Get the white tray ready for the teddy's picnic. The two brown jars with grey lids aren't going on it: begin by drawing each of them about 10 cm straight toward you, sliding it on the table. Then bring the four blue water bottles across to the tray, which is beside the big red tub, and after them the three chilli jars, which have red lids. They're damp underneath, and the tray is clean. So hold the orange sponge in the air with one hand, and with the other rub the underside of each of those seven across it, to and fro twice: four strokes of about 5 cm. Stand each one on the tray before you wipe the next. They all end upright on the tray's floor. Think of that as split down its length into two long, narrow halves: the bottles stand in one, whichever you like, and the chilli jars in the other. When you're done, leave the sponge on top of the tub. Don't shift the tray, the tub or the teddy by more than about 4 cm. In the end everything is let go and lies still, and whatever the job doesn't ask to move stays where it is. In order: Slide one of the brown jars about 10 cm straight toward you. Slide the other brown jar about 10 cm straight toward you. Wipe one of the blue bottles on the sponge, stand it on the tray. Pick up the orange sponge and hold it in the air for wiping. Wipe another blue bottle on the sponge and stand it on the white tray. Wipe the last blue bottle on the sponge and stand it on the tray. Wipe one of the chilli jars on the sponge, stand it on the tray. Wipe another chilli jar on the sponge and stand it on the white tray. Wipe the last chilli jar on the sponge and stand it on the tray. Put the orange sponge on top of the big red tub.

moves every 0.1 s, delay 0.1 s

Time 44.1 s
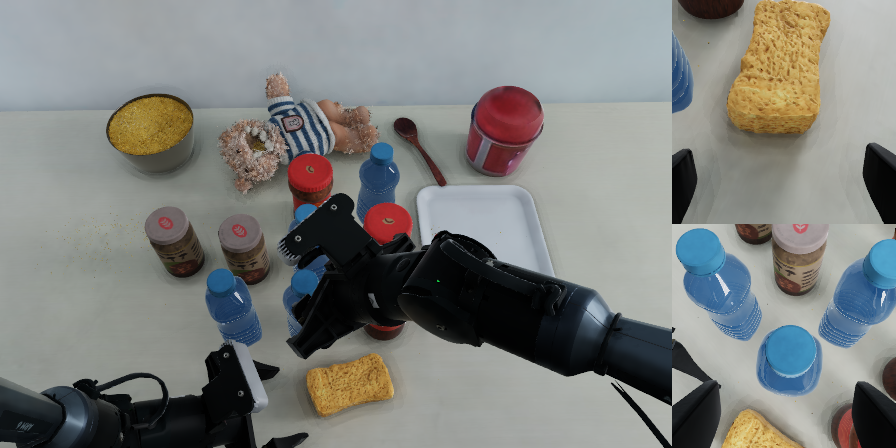C557 R495625309456580541568500573067 L486662286571563530542495410090

L512493510507504495500
L509492509504501495500
L508492508504501496500
L507491508503500496500
L506492508503500496500
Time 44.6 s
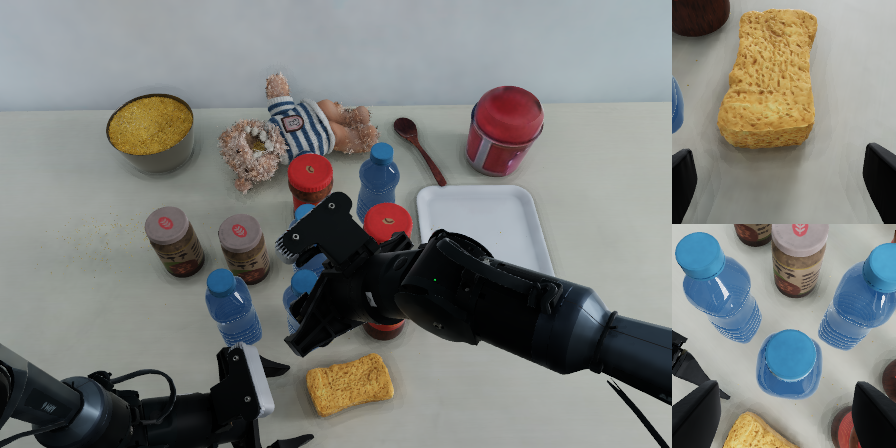C557 R495625310456580542568499573067 L488662286574561529537499407090

L505493507503500497500
L504495504
L502498502
hold
hold
